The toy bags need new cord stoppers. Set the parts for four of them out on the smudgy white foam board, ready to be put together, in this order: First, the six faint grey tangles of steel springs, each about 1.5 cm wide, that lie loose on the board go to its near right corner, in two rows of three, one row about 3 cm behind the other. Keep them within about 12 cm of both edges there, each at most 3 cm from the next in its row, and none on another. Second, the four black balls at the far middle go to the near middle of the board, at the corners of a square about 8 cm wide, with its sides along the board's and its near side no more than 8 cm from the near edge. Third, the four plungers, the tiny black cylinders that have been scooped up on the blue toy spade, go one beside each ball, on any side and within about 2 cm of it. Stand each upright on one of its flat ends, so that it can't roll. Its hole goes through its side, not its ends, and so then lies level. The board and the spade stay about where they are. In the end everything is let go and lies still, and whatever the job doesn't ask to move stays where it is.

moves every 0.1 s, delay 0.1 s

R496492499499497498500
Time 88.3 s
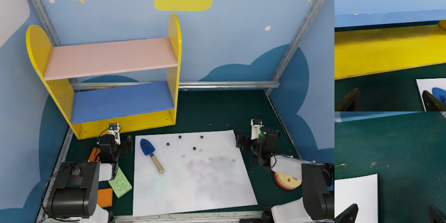C550 R601704382499559580600504498092 L448702380501545589600498500093

R492484498497494497500
R479482495494485492500
R466478496492476489500
R455485493489469486492
R453494488486467485492
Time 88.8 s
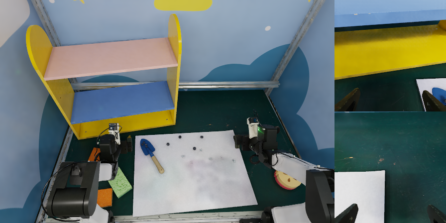C550 R596700380494565576599497511090 L448702380501545589600498500093

R454499484485467484493
R455500483484467484500
R455502483484467484495
R456504483483467484500
R457506480482466484494
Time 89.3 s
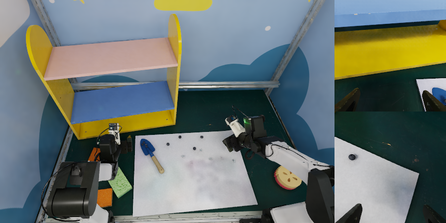C550 R578698377481579559585483550080 L448702380501545589600498500093

R458505479482467484500
R459504478482467484495
R459504477482467483500
R462504477482467483495
R464505476482468482500
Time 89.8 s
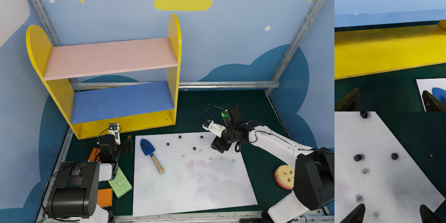C550 R560699372478591535553481583072 L448702380501545589600498500093

R466505475482468482500
R467504474482468481500
R469504473482468480500
R471504472481468480500
R469507470484475483500
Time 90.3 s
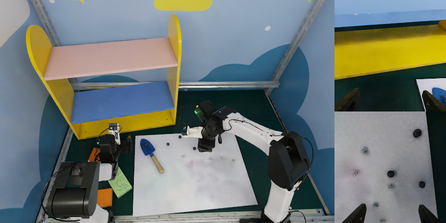C550 R542700368487598513513489599069 L448702380501545589600498500093

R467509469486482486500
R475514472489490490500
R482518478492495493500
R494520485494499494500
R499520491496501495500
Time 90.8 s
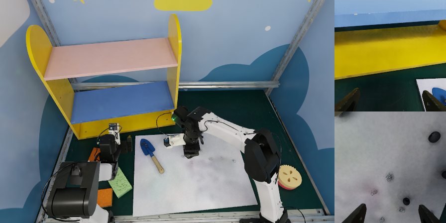C550 R528704361496600502492498600069 L448702380501545589600498500093

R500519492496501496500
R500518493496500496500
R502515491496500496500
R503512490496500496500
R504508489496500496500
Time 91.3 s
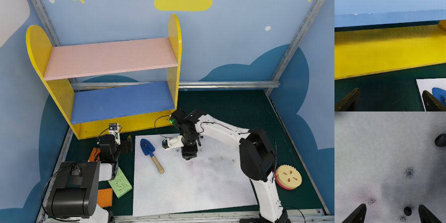C550 R527709362497600502492498600069 L448702380501545589600498500093

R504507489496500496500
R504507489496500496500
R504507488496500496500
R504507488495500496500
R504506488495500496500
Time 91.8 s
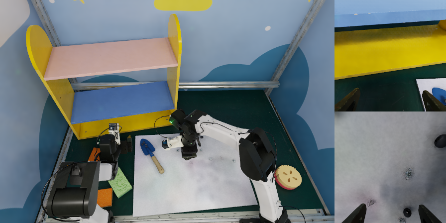C550 R527709362497600502492498600069 L448702380501545589600498500093

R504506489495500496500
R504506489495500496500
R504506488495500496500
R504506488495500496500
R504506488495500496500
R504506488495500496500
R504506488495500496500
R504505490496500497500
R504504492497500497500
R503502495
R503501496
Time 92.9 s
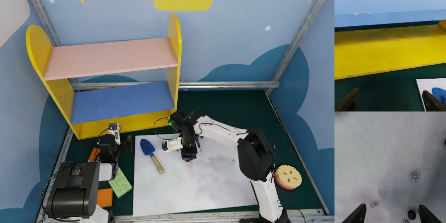C550 R527710360499600500492500600069 L448702380501545589600498500093

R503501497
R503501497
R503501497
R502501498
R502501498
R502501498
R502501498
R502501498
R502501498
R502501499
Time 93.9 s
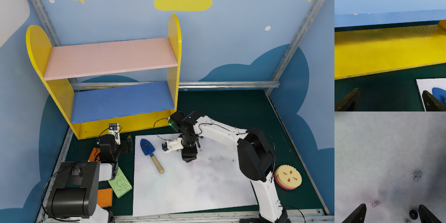C550 R528710360500600499492501600069 L448702380501545589600498500093

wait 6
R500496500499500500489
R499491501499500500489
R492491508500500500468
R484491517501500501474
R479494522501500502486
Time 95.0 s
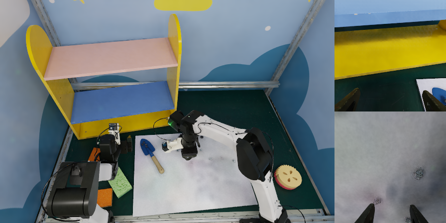C550 R527710360501600498492502600040 L448702380501545589600498500093

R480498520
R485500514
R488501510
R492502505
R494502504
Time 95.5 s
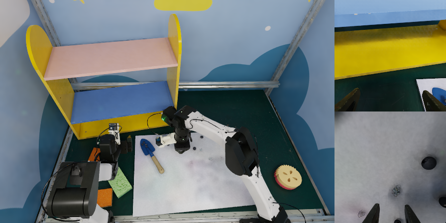C550 R521712367501600498492502600033 L448702380501545589600498500093

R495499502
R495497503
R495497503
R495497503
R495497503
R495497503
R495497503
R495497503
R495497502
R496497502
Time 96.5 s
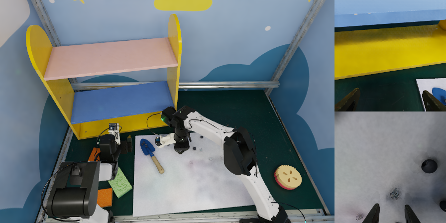C550 R520713367501600497492503600033 L448702380501545589600498500093

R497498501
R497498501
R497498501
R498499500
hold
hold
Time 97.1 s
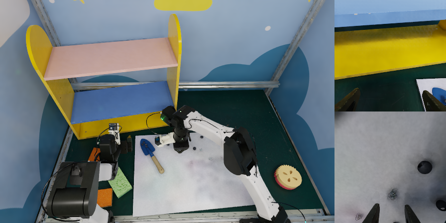C550 R520712368501600498492502600033 L448702380501545589600498500093

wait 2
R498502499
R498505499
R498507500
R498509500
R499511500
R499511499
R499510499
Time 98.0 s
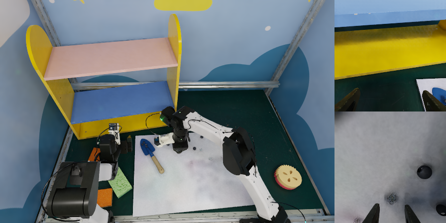C550 R519714368500600499492501600033 L448702380501545589600498500093

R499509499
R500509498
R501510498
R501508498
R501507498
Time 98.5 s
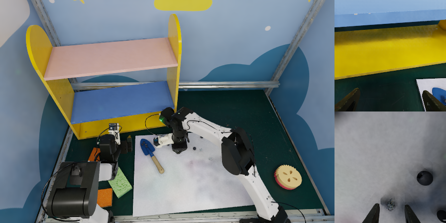C550 R518715369499600499492501600033 L448702380501545589600498500093

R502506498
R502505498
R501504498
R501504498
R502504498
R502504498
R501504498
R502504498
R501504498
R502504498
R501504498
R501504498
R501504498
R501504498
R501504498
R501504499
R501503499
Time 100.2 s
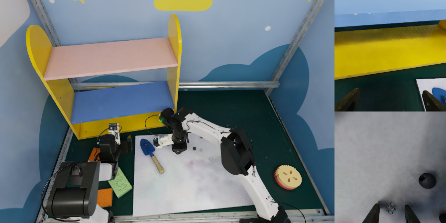C550 R518716368500600498492502600033 L448702380501545589600498500093

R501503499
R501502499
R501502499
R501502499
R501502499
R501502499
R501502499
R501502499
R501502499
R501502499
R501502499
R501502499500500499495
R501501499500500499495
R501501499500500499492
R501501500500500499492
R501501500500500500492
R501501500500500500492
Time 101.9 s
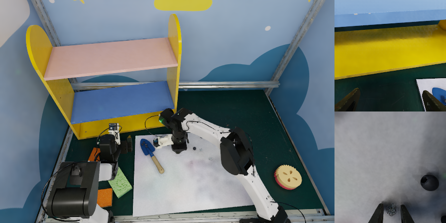C550 R518717368500600498492502600021 L448702380501545589600498500093

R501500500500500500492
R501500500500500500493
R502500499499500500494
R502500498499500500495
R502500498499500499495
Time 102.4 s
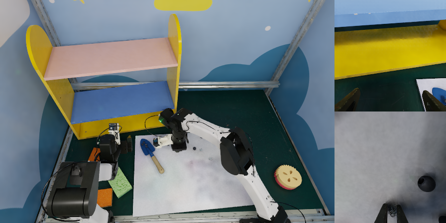C550 R517717369500600499492501600011 L448702380501545589600498500093

R502500498499500499495
R502489498499500500506
R503479497
R515468488
R525458480
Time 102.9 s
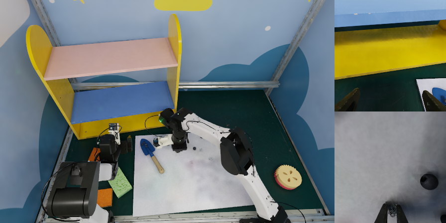C550 R518716368501600498492502600011 L448702380501545589600498500093

R541459469
R548458466504500503500
R550467466505500504500
R548477470506499505500
R548485472506499505500
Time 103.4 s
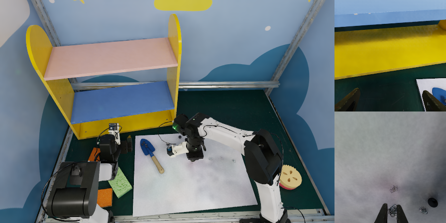C550 R536708351504600494493507600011 L448702380501545589600498500093

R548488472506499505500
R548488471506498505500
R548487471506498504500
R549489469505498504500
R550490468504498503500
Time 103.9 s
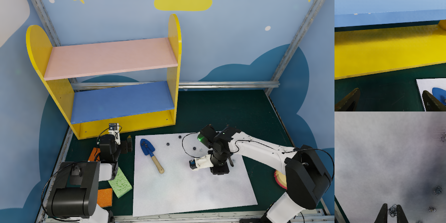C550 R558706335502600495494505600011 L448702380501545589600498500093

R551493466504498502500
R551495464503497502500
R547502467501497500500
R541508472500496500500
R526515485500496499500
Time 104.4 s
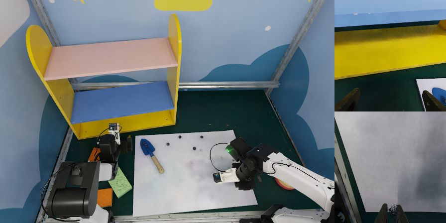C550 R578705322499600499495501600011 L448702380501545589600498500093

R514520495500496500500
R504518503501496500500
R501515508502497501500
R500508508503498501500
R500503507503498501500
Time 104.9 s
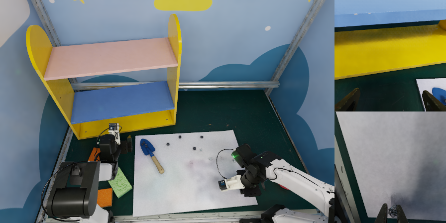C550 R583712319500600496493504600011 L448702380501545589600498500093

R501500505503499501500
R502500503
R502500502
R502499501
R503499501
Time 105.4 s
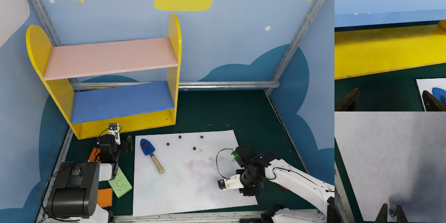C550 R582713320500600498493502600011 L448702380501545589600498500093

R503499501
R503499501
R503499501
R503499501
R502499500
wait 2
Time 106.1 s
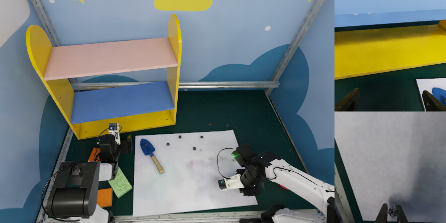C550 R583713320499600498492502600011 L448702380501545589600498500093

hold
hold
hold
hold
hold
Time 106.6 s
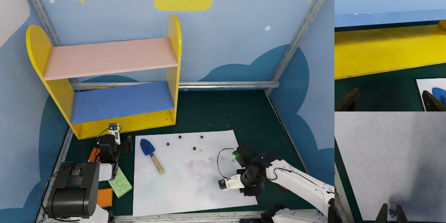C550 R583713320499600499492501600011 L448702380501545589600498500093

hold
R501502501
R501504501
R500505502
R500506503
R500506504
R500506503
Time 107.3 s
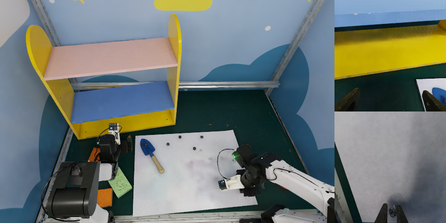C550 R583714320499600499492501600011 L448702380501545589600498500093

R500505503
R500505503
R500504503
R500503503
R500502502
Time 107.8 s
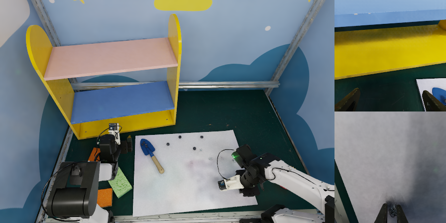C550 R583715321499600499492501600011 L448702380501545589600498500093

R500502502
R500502502
R500502502
R500502501
hold
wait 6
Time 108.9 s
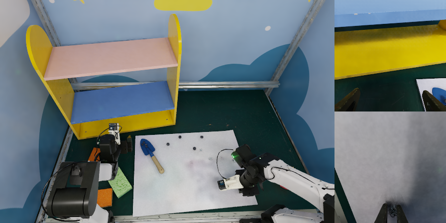C550 R583716321499600499492501600011 L448702380501545589600498500093

hold
hold
R501500500500500500514
R500500500500500500507
hold
hold
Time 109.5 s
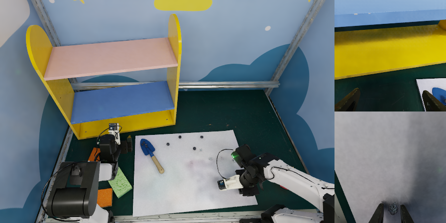C550 R583716321499600499492501600020 L448702380501545589600498500093

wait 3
R500489501
R500478501
R501467516500500500506
R500458532501500500506
R502467549501499500510
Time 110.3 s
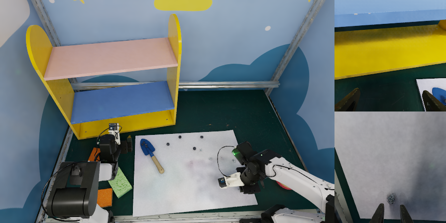C550 R583711324499600499493501600022 L448702380501545589600498500093

R503480556499498499507
R504494557498497499505
R503499558499496500500
R502505547501496501500
R501510537503497501500
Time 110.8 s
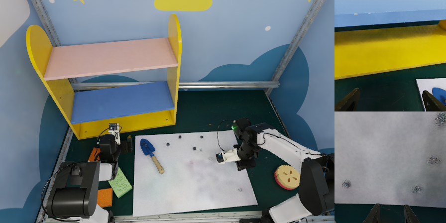C550 R583707346500600496494504600031 L448702380501545589600498500093

R500513523503497501500
R499514517503497501500
R499511514503498501500
R499510510503499501500
R500507506
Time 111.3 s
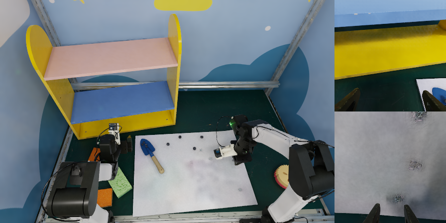C550 R583712353500600497492503600031 L448702380501545589600498500093

R500504503
R500501502
hold
hold
hold
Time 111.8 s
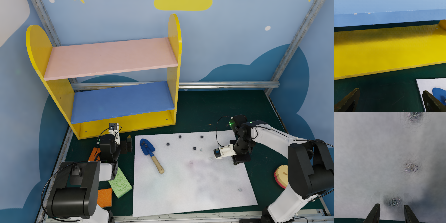C550 R583714354499600499492501600031 L448702380501545589600498500093

R501503500
R501505501
R501506501
R501506501
R501505502
R501505502
R501505502
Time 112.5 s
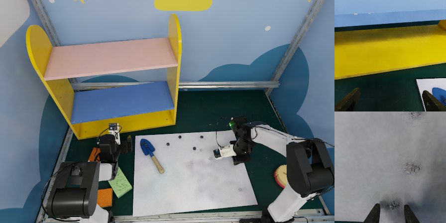C550 R584715355499600499492501600031 L448702380501545589600498500093

R501505501
R500503500
hold
hold
hold
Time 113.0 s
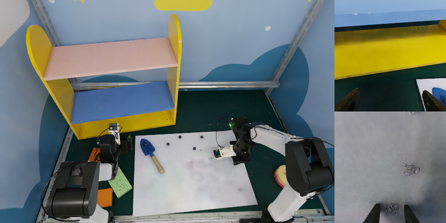C550 R584716355499600499492501600031 L448702380501545589600498500093

R500501500499499500495
R500501500499499500495
R500501500499500500492
R500500500500500500492
R500500499499500500492
R500500498499500500492
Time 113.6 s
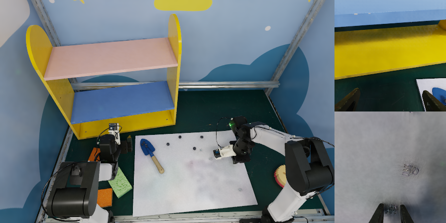C550 R584717355499600499492501600020 L448702380501545589600498500093

R500500498499500500492
R500500498499500500493
R500500498499500500494
R500500498499500500495
R500500498499500500506
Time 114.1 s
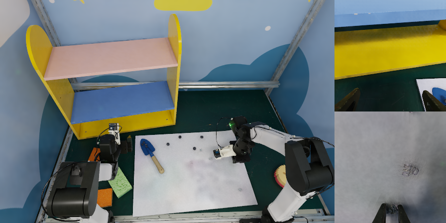C550 R584717355499600499492501600015 L448702380501545589600498500093

R500489498
R500477497
R500465482
R499454471
R499459452
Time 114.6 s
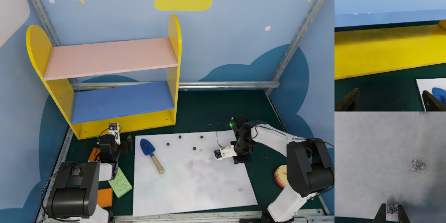C550 R585713353500600497492503600015 L448702380501545589600498500093

R498474435
R497495431
R496505439497502500500
R495514466
R494520486501503500500
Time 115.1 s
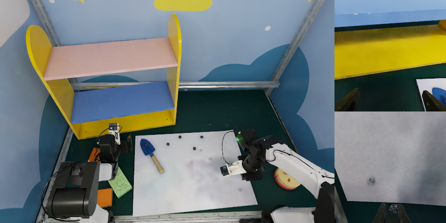C550 R585706330500600498489502599015 L448702380501545589600498500093

R493519501502503501500
R492517508503502501500
R493511510504502502500
R493507509504502502500
R494504507504501502500
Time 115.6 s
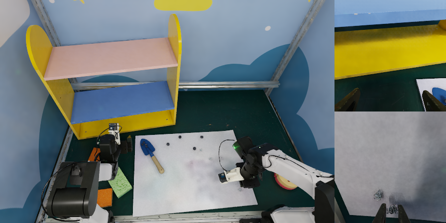C550 R585713327501600496491504599015 L448702380501545589600498500093

R494504506503501501500
R494504505
R495505504
R495504504
R496504504
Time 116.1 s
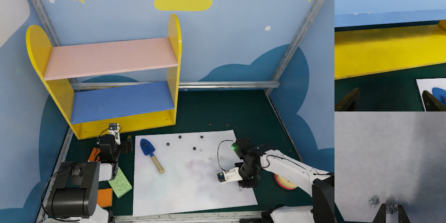C550 R584715328500600497491503600015 L448702380501545589600498500093

R496502504
R496501503
R496500503
R496500502
R496500502
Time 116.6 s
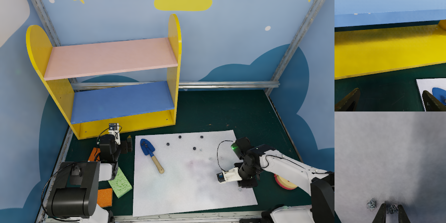C550 R584716328500600497491503600015 L448702380501545589600498500093

R497500502
R497500502
R497500502
R497500502
R497500502
R497500502
R498499502
R499499502
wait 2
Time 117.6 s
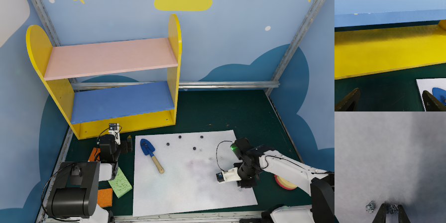C550 R583716328500600498492502600015 L448702380501545589600498500093

R499499501501500500514
R499499501501500500507
hold
hold
hold
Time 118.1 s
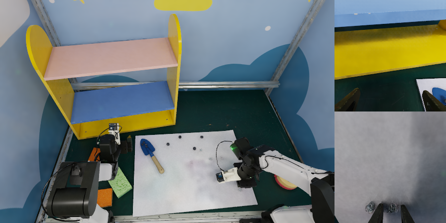C550 R583716329500600498492502600022 L448702380501545589600498500093

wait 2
R500489501
R500478502
R495467515500500500505
R490459529501500500505
R485468545500500500507
R484482551497500499505
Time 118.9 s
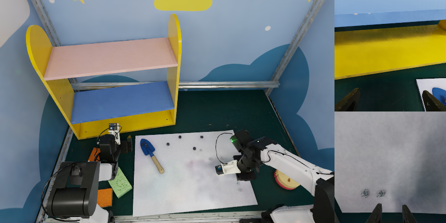C550 R580707336498600502492498600027 L448702380501545589600498500093

R484496551496500499500
R485502551
R488509540
R491514530
R495517517
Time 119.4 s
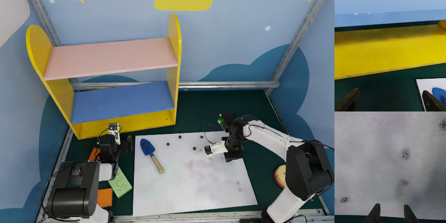C550 R572707354500600498492502600031 L448702380501545589600498500093

R496517513
R497513512
R498513510
R499510506
R500508503
